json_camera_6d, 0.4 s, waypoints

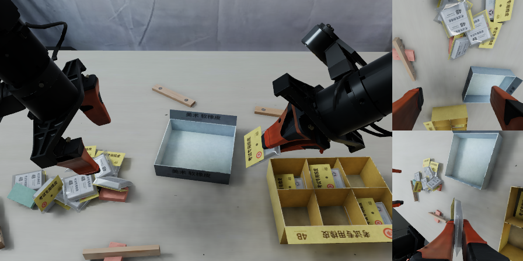R 102 13 448, -67 42 61, 74 42 53, 8. L -140 15 468, 35 61 71, -1 -76 65, 81. Camera 476, -1 -71 -71
{"right": {"position": [0.102, 0.013, 0.448], "rotation": [0.031, -0.808, 0.588, 0.738, 0.415, 0.532], "gripper": 0.008}, "left": {"position": [-0.140, 0.015, 0.468], "rotation": [-0.935, 0.237, 0.262, -0.009, -0.757, 0.654], "gripper": 0.081}}

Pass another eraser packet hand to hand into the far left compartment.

{"right": {"position": [0.155, 0.026, 0.488], "rotation": [0.000, -0.738, 0.675, 0.832, 0.374, 0.409], "gripper": 0.000}, "left": {"position": [-0.184, 0.022, 0.493], "rotation": [-0.976, 0.217, 0.009, -0.158, -0.738, 0.656], "gripper": 0.082}}
